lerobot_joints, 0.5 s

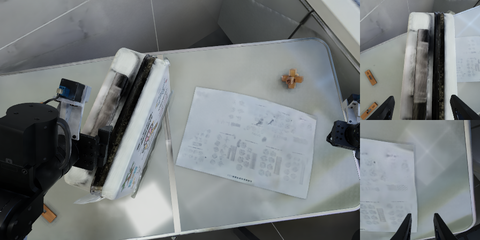R joints -19 124 110 -76 0 -5, 399 -444 97, 0 0 -100, -24 -97 0, 32. L joints -17 107 137 -85 0 -1, 404 188 351, 55 -16 -82, -28 -96 0, 75. Camera 312 14 863, 19 -1 -98, -1 -100 0
{"right_j1.pos": -18.7, "right_j2.pos": 124.4, "right_j3.pos": 110.2, "right_j4.pos": -75.9, "right_j5.pos": 0.1, "right_j6.pos": -5.1, "right_grip.pos": 34, "left_j1.pos": -16.6, "left_j2.pos": 107.4, "left_j3.pos": 137.3, "left_j4.pos": -84.9, "left_j5.pos": 0.0, "left_j6.pos": -0.7, "left_grip.pos": 79}

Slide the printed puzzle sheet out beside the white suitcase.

{"right_j1.pos": -18.5, "right_j2.pos": 124.6, "right_j3.pos": 110.0, "right_j4.pos": -75.7, "right_j5.pos": 0.5, "right_j6.pos": -4.9, "right_grip.pos": 35, "left_j1.pos": -16.3, "left_j2.pos": 108.0, "left_j3.pos": 138.0, "left_j4.pos": -85.0, "left_j5.pos": 0.4, "left_j6.pos": -0.5, "left_grip.pos": 79}
